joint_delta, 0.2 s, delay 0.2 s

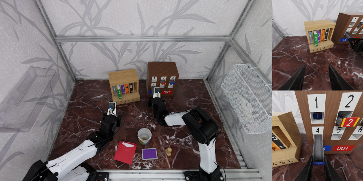R joints 35 119 60 42 33 11, 488 -72 110, 97 2 -23, 1 -100 -3, 28. L joints -35 62 27 12 -29 -12, 318 178 172, 94 -8 -35, -8 -100 0, 56. Camera -119 59 889, 64 0 -77, -1 -100 0

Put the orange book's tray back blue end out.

R497505549417507512472 L500500500500500500501
